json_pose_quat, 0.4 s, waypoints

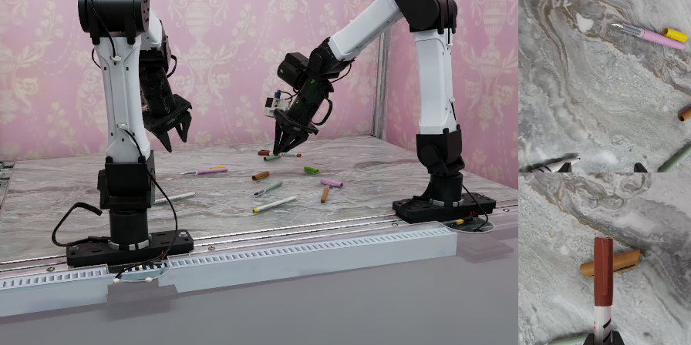R 324 -77 74, 27 42 -87, 32 -89 -33, 9. L 318 168 114, 36 -31 -88, 24 -88 41, 35. Camera -898 383 376, 91 -31 -26, -32 -95 0
{"right": {"position": [0.324, -0.077, 0.074], "rotation": [0.194, -0.957, -0.135, -0.167], "gripper": 0.009}, "left": {"position": [0.318, 0.168, 0.114], "rotation": [0.189, 0.956, 0.157, 0.160], "gripper": 0.035}}

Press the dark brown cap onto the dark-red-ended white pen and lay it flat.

{"right": {"position": [0.363, -0.109, 0.062], "rotation": [0.043, -0.964, -0.028, -0.259], "gripper": 0.000}, "left": {"position": [0.284, 0.165, 0.111], "rotation": [0.191, 0.973, -0.052, 0.115], "gripper": 0.036}}
